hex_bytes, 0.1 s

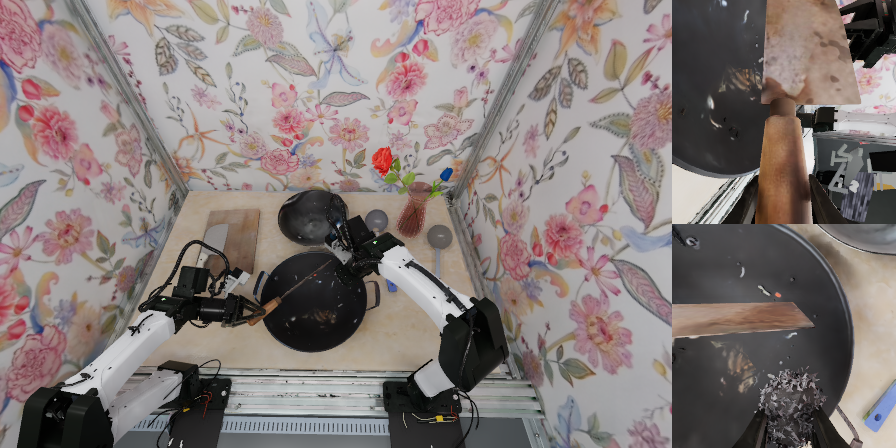R 33 725 406, -30 92 25, 72 5 69, 30. L -196 728 291, 93 37 6, 38 -92 -13, 33. Camera 875, 1 77 64, 100 -1 0

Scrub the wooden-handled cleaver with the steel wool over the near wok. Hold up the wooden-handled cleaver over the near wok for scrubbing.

7EB7FE811800800800FFF7FE81680F7E77E480BFFF
